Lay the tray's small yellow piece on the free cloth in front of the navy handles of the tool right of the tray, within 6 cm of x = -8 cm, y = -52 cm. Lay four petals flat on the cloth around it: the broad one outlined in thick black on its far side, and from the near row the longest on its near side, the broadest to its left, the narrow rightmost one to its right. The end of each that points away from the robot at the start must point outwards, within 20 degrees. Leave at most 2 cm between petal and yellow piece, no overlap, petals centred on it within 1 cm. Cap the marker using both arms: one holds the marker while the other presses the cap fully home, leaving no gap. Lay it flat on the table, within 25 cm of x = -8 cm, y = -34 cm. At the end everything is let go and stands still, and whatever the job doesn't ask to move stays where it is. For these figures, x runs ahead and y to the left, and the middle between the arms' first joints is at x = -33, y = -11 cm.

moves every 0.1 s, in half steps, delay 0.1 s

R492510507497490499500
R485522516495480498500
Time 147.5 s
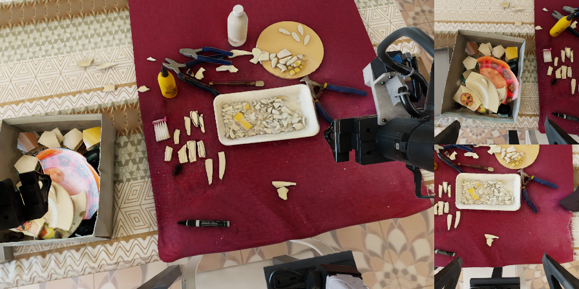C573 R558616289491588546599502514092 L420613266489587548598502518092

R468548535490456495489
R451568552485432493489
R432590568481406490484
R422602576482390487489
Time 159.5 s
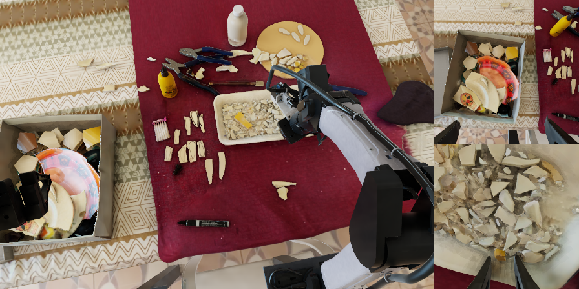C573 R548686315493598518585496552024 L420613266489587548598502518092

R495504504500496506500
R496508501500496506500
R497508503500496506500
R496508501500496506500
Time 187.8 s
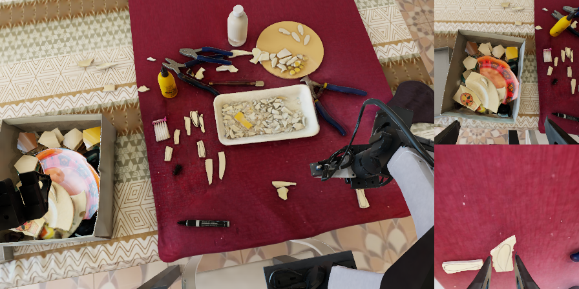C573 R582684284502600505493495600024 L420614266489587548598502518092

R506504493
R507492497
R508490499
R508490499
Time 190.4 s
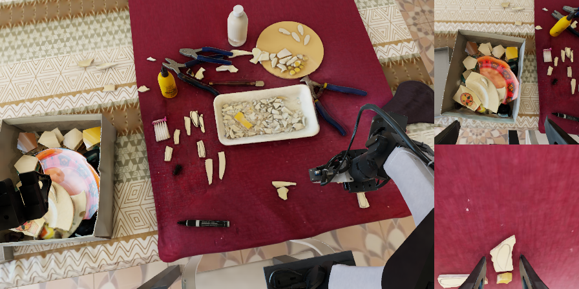C573 R583689282500600501491499600036 L420614266489587548598502518092

R499512496494504502500
R500500500500504500500
R504488505504504499500
R505476509509502497500
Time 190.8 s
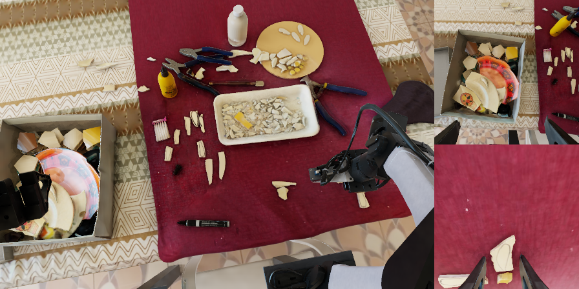C573 R583689282500600501492499600036 L420614266489587548598502518092

R506464515515502494500
R506454517519502493500
R506450517519502493500
R497438514513504495500
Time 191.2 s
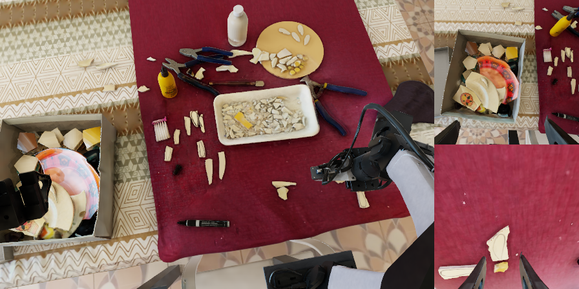C573 R583685284502600506492494599036 L420614266489587548598502518092

R489422511507508497500
R445420525506528498500
R403426545507548497500
R366452546506568500500
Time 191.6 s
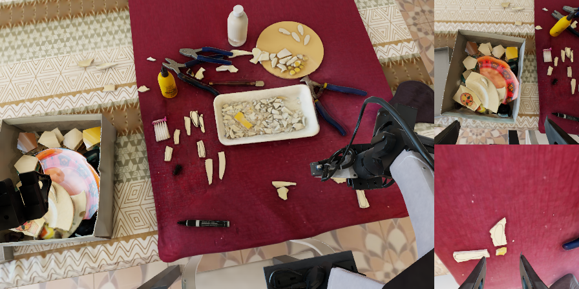C573 R578677284504600506497494600036 L420614266489587548598502518092

R355472546505586502500
R349486541501596504500
R348496539500600504500
R346498538500602506500
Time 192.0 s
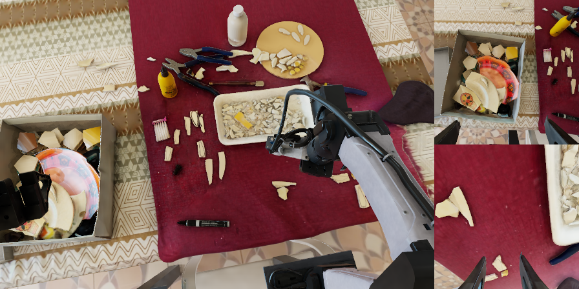C573 R552674290504600503527496596036 L420614266489587548598502518092

R344496539503602507500
R340494540503602509500
R335494538502602512500
R332496537502600512500
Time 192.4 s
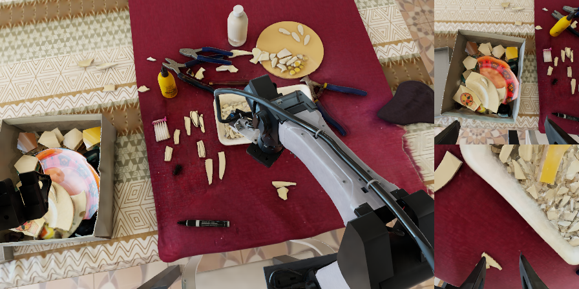C573 R527675296504600501565496576036 L420614266489587548598502518092

R331498533503598514500
R338502530503594514495
R346504528503590514495
R385522519500570513500
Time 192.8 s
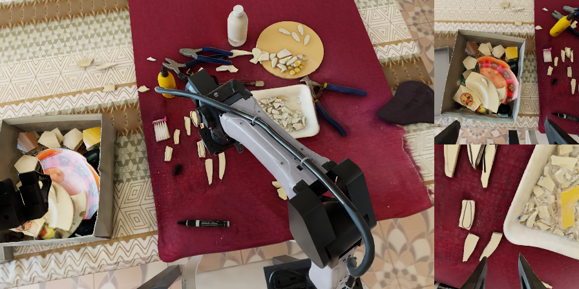C573 R500676303501600503591498542033 L420614266489587548598502518092

R419536511500554511500
R455542504498534507500
R468540506502522506500
R475522501501510504500
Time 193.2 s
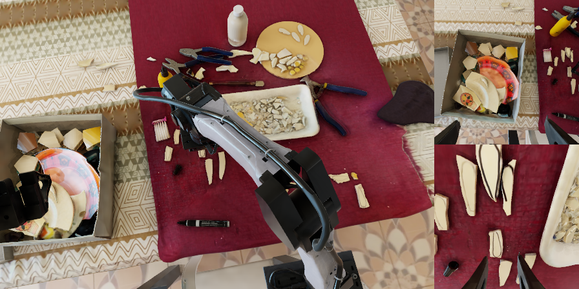C573 R490683305499600503598500517032 L420614266489587548598502518092

R485514493
R488510490
R488508492
R488506492
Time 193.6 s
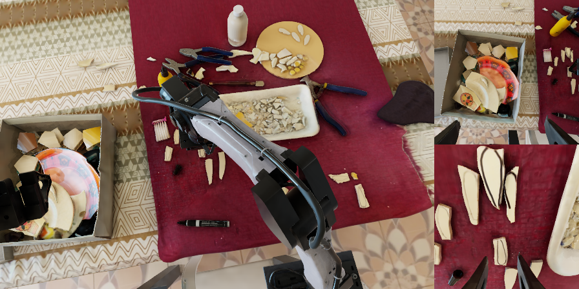C573 R489684305498600504599501514032 L420614266489587548598502518092

R488506492
R489506493
R492502496
R495500498
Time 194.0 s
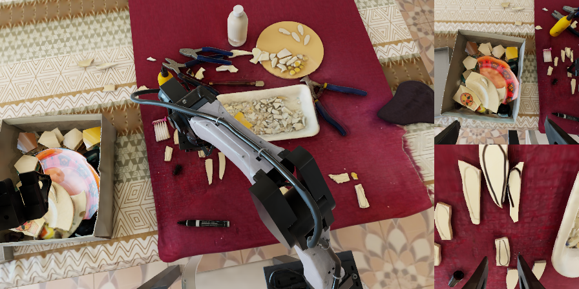C573 R488685304499600503599501514032 L420614266489587548598502518092

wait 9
R500508500498500501500
R502518499497498497500
R503528497494498496500
R507534495493498494500
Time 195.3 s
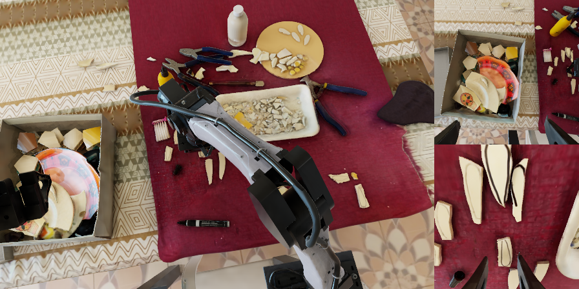C573 R487687304499600502599501514032 L420614266489587548598502518092

R505530496494498496500
R504522499496500495500
R504520499
R504520499
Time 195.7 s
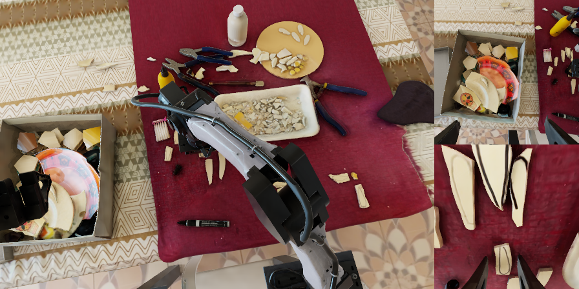C573 R488689303500600500599500514032 L420614266489587548598502518092

R503520497497498497478
R503520497497498497478
R505520496495498498490
R505520496495498498492
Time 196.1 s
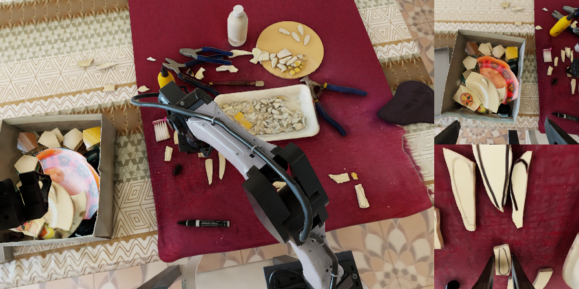C573 R488689304501600500599499514018 L420614266489587548598502518092

R505520496497500497492
R505518496497500497492
R502500499500500500490
R499484503503498503490
R498470505507498506490
R496456506509500507490
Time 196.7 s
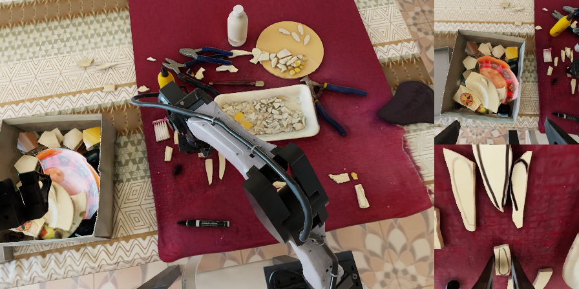C573 R488689304500600501599499514018 L420614266489587548598502518092

R493440509512500510490
R492426512516500513490
R502362510516504513490
R515302505513508512490
R555314505515524512490
R590358507521542516490
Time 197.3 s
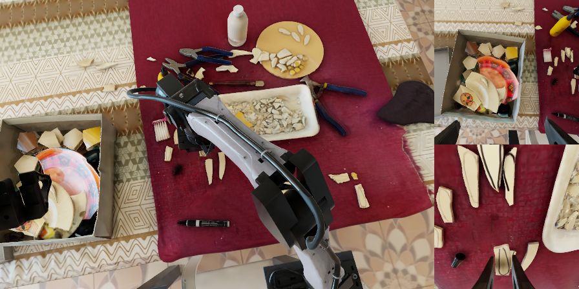C573 R489676302500600500599500514018 L420614266489587548598502518092

R640428491514558508490
R663480480505566502490
R665502473503568501490
R663500473504568500490
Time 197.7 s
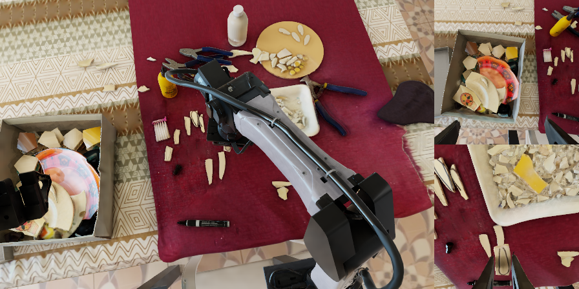C573 R509668301498600504599503486018 L420614266489587548598502518092

R661494474507566502490
R659494475509566501490
R660498472509566501490
R658502471506564500490
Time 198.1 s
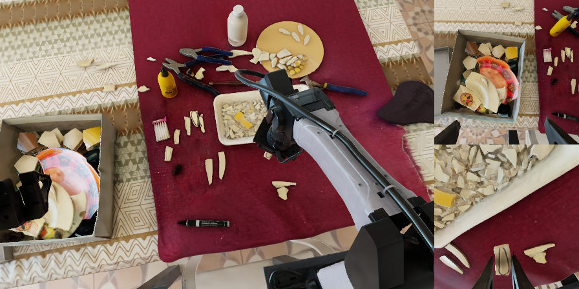C573 R536673297499600503587502451018 L420614266489587548598502518092

R658500471506564500490
R655498470506562500490
R655492470508562499490
R653486469508560499490
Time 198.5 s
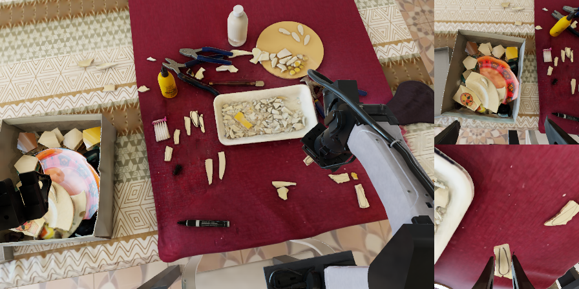C573 R563676293500600502564502423018 L420614266489587548598502518092

R651482469507560497490
R649482470506558498490
R630494477506550498490
R614506485506542498490
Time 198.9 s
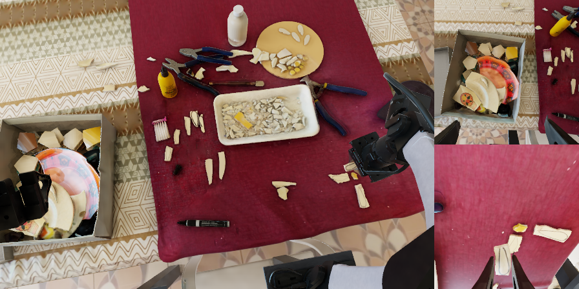C573 R588677287501600502534502406018 L420614266489587548598502518092

R574520494506528498490
R549526499507518497490
R524526502507510495490
R510528492504508499490
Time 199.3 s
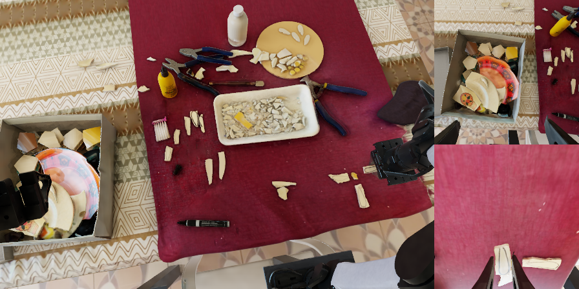C573 R601683287502600504520503402018 L420614266489587548598502518092

R501518485
R501506485
R503494490
R503492490
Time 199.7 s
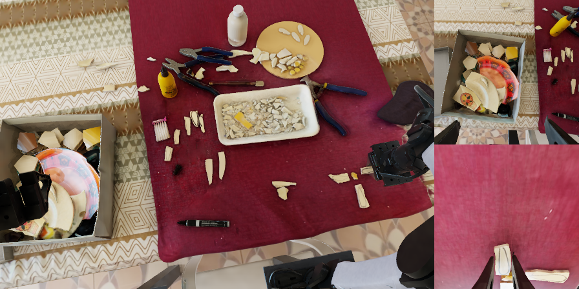C573 R601687287501600504519504402018 L420614266489587548598502518092

R503492490
R503492490
R504490492
R503488497
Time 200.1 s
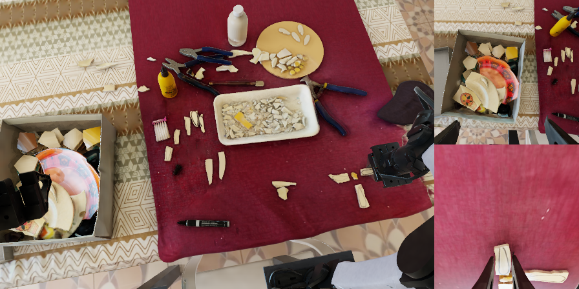C573 R601688286501600503517503402018 L420614266489587548598502518092

R503488501
R503488501
R503492501
R502496499
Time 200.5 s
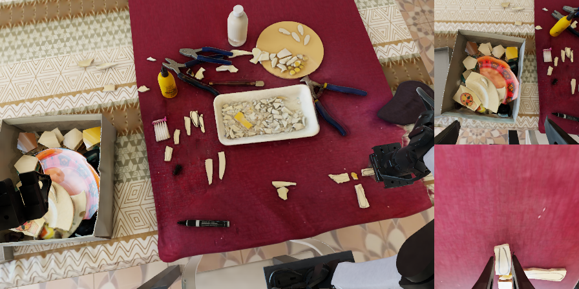C573 R601686286502600504516504401018 L420614266489587548598502518092

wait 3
R499506498496496501490
R499514496493496503490
R498522494491496503490
R495528493489496506490
R495532491488496507490
R495530491488496507490
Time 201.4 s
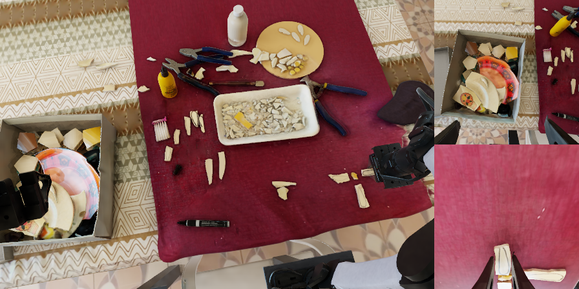C573 R601688285501600503516503401018 L420614266489587548598502518092

R496524495491496505514
R499518496493496503512
R499514496494496502508
R499514496493496503500
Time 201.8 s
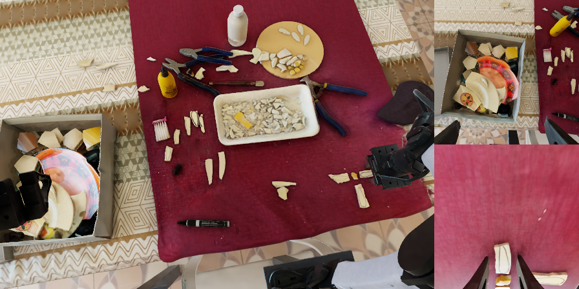C573 R601689285500600502516502401030 L420614266489587548598502518092

R499514496493496503500
R499514496494496502500
R503500503499496498500
R504486505503496497500
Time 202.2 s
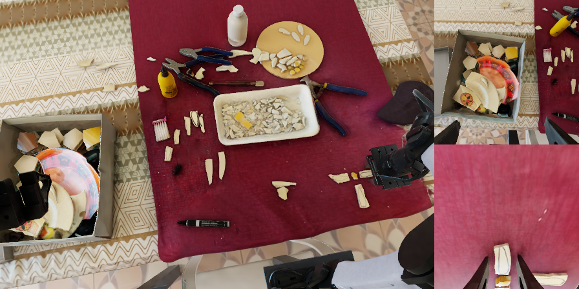C573 R601689285500600501517501401029 L420614266489587548598502518092

R505476509507498495500
R509464512510498492500
R510452515513498489500
R513442519519498487500
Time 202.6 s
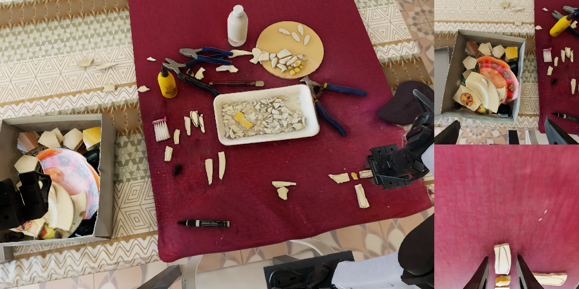C573 R601688285500600502517502402029 L420614266489587548598502518092

R505412519515496488500
R493390515510494492500
R456406536511480489500
R418432556514466486500
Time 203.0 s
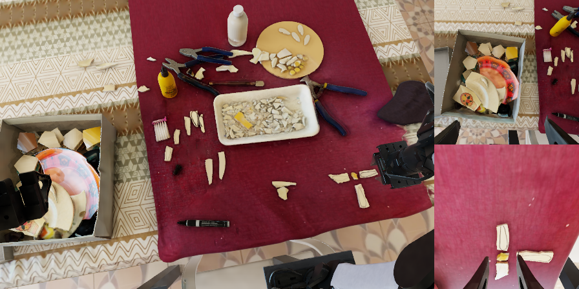C573 R600678285502600504519504402029 L420614266489587548598502518092

R377466561510454488500
R365482557506454487500
R360490548506454487500
R362492547506456487500
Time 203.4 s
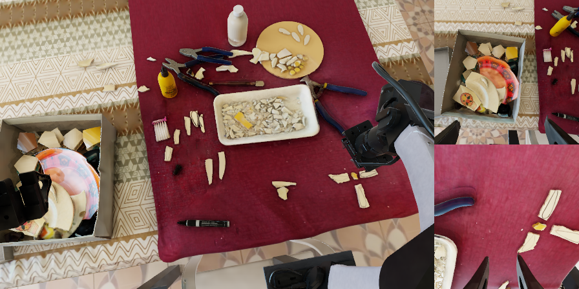C573 R579673296504600509547506412029 L420614266489587548598502518092

R364494548508458488500
R365496555508458488500
R364494564511456489505
R363492568513456489505
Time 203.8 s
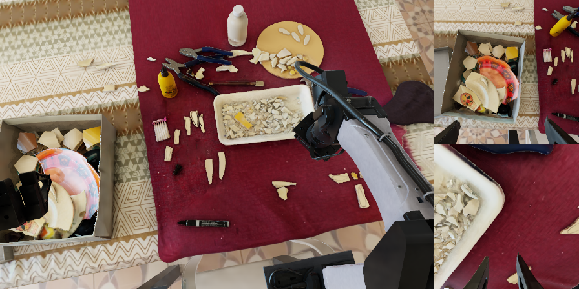C573 R553674302505599511571505430030 L420614266489587548598502518092

R361492569514456491500
R359492569514454491500
R359492568514452493500
R356492566514450493500
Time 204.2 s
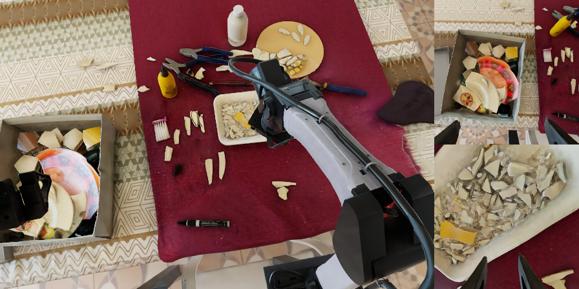C573 R529675312504599517587505452034 L420614266489587548598502518092

R355492563512448493500
R356494560512446491500
R357496558512444493500
R357496558512444493500
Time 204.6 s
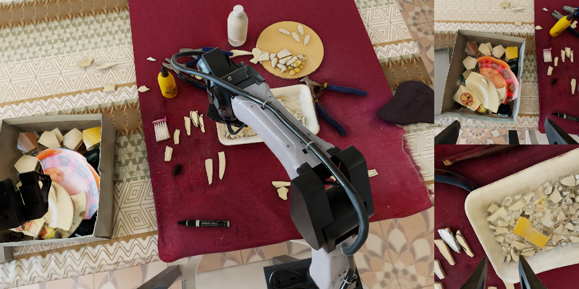C573 R504676323500598522598505479034 L420614266489587548598502518092

R379508547511452494505
R401520539511460496505
R443532524509474495500
R469538514505484496500
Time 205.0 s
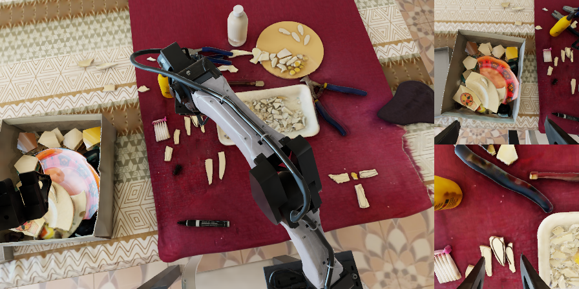C573 R485680330495597525600504503038 L420614266489587548598502518092

R483520511506492498500
R488506509506496500500
R489498506506496500500
R493498503
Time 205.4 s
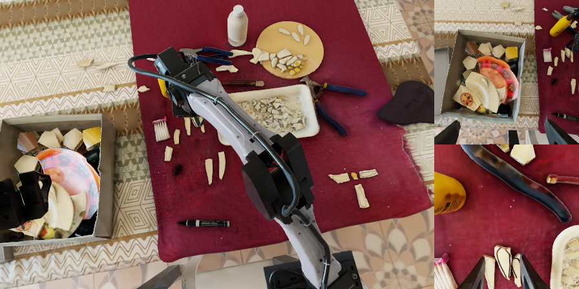C573 R483684331495596526600504507038 L420614266489587548598502518092

R494500500
R496500500
R495500498
R497500497
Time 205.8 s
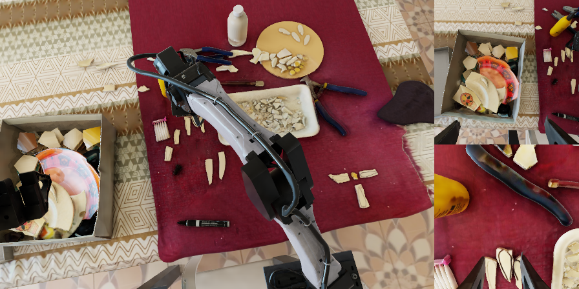C573 R482684331495596527600503508038 L420614266489587548598502518092

hold
hold
hold
hold
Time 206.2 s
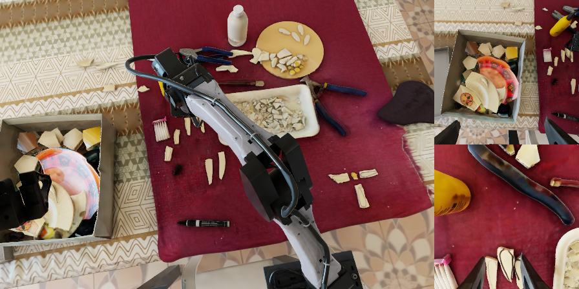C573 R482684331495596527600503509038 L420614266489587548598502518092

hold
R503498503500502500500
R508500505
R508508505497504499500
R508520504497504497500
R507528502494502496500
R508534499494502496500
R508534499492502496500
R508532499494502496500
R508532499494502496500
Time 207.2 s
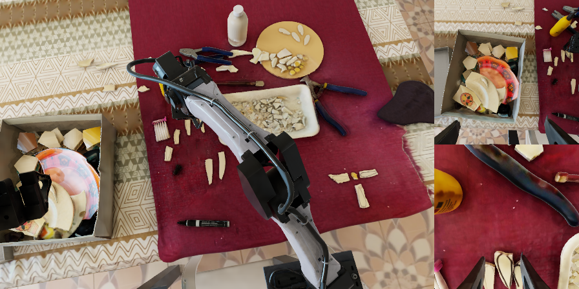C573 R482687331497597525600501509038 L420614266489587548598502518092

R506530500494502496500
R506522500495502498500
R507518502
R507518502495502498476
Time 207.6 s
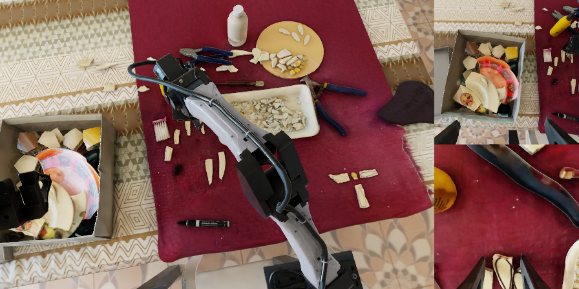C573 R482689330498597524600500509038 L420614266489587548598502518092

R504520500495502498476
R504520500497502497488
R506518500497502497492
R506518500497502497492
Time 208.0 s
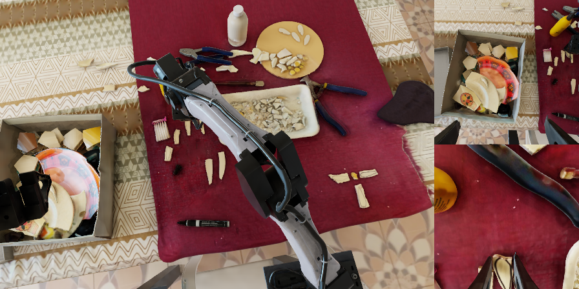C573 R482689330498597524600500509023 L420614266489587548598502518092

R506518500497502497492
R503498503500502500490
R500478506503502503490
R499458509507502506490
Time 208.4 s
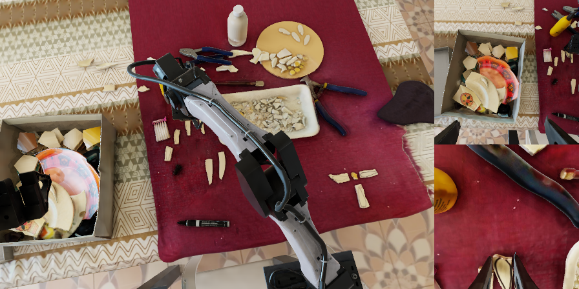C573 R482689330498597524600500509023 L420614266489587548598502518092

R496438512512502508490
R494414513515502512490
R493388515518502515490
R493364515524502519490
R490340519527502522490
R507318512524502519490
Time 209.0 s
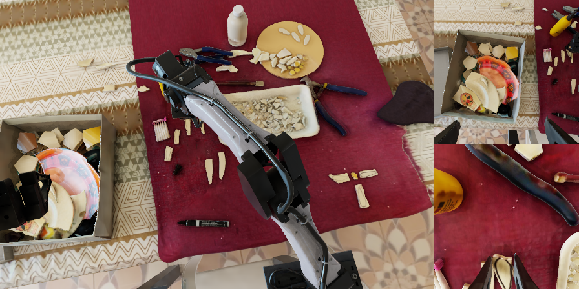C573 R482684331496596527600502509023 L420614266489587548598502518092

R523312504518502515490
R556350496515500512490
R582386491518498513490
R623422469512496508490
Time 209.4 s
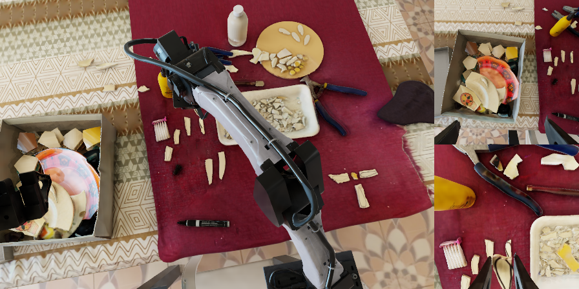C573 R487668331494595530600504507023 L420614266489587548598502518092

R643446455506494504490
R651464448503490503490
R647474447504488505490
R644484446506486504490
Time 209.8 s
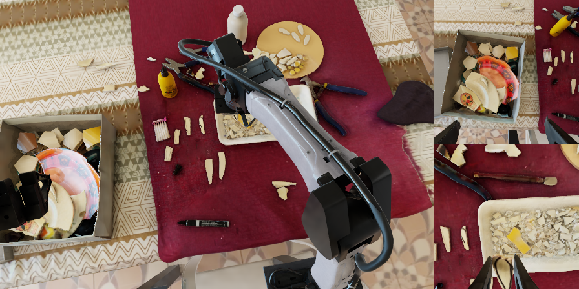C573 R517667324497596529600501505023 L420614266489587548598502518092

R642492445505484502490
R640498446505482502490
R639500448505482502490
R637502449507482502490
